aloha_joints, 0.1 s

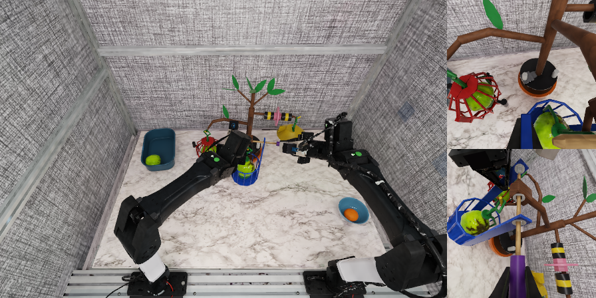R joints 10 79 77 -30 -36 -74, 373 -136 316, 57 70 -43, 67 -10 73, 16. L joints -43 97 88 -30 -28 -21, 402 38 267, 83 -12 -55, -14 -99 0, 4. Camera -123 70 887, 64 0 -77, 0 -100 -1
[-0.745, 1.686, 1.533, -0.520, -0.495, -0.367, 0.04, 0.178, 1.387, 1.339, -0.516, -0.630, -1.298, 0.17]

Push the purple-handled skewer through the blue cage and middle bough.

[-0.745, 1.686, 1.533, -0.520, -0.495, -0.367, 0.00, 0.189, 1.395, 1.342, -0.508, -0.625, -1.289, 0.00]
